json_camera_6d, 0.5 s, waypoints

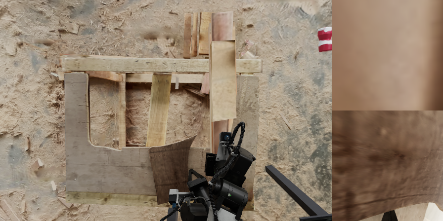R 95 231 913, -29 -57 77, -27 -73 -63, 0. L 183 159 848, 8 -22 97, 99 7 -7, 57. Camera 1645, -8 8 -99
{"right": {"position": [0.095, 0.231, 0.913], "rotation": [-0.919, 0.390, -0.054, -0.271, -0.727, -0.631], "gripper": 0.000}, "left": {"position": [0.183, 0.159, 0.848], "rotation": [0.056, -0.972, -0.228, 0.995, 0.074, -0.070], "gripper": 0.057}}

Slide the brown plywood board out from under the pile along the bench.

{"right": {"position": [0.080, 0.237, 0.916], "rotation": [-0.914, 0.399, -0.072, -0.285, -0.758, -0.587], "gripper": 0.000}, "left": {"position": [0.184, 0.158, 0.850], "rotation": [0.052, -0.969, -0.241, 0.995, 0.072, -0.072], "gripper": 0.015}}
